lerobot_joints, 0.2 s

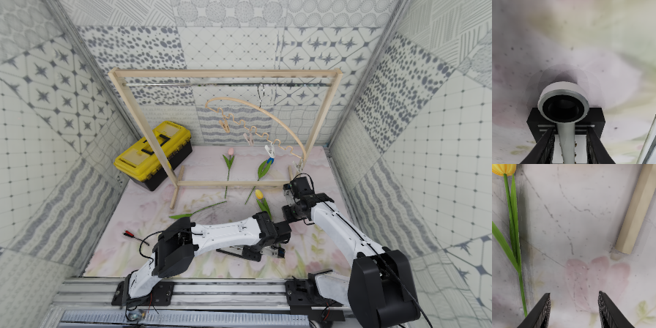R joints 12 76 47 -44 -1 -5, 265 -251 70, 26 7 -96, 26 -97 0, 47. L joints -71 130 107 -75 -6 30, 137 -75 32, 3 18 -98, -97 23 1, 33. Camera -40 -58 794, 63 0 -78, 0 -100 0
{"right_j1.pos": 11.9, "right_j2.pos": 76.1, "right_j3.pos": 47.0, "right_j4.pos": -44.1, "right_j5.pos": -1.2, "right_j6.pos": -4.8, "right_grip.pos": 52, "left_j1.pos": -71.2, "left_j2.pos": 130.4, "left_j3.pos": 106.8, "left_j4.pos": -75.1, "left_j5.pos": -6.2, "left_j6.pos": 30.2, "left_grip.pos": 36}

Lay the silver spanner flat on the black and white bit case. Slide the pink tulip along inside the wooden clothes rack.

{"right_j1.pos": 11.9, "right_j2.pos": 76.1, "right_j3.pos": 47.0, "right_j4.pos": -44.1, "right_j5.pos": -1.2, "right_j6.pos": -4.8, "right_grip.pos": 52, "left_j1.pos": -70.9, "left_j2.pos": 127.7, "left_j3.pos": 112.2, "left_j4.pos": -81.7, "left_j5.pos": -6.7, "left_j6.pos": 29.6, "left_grip.pos": 37}
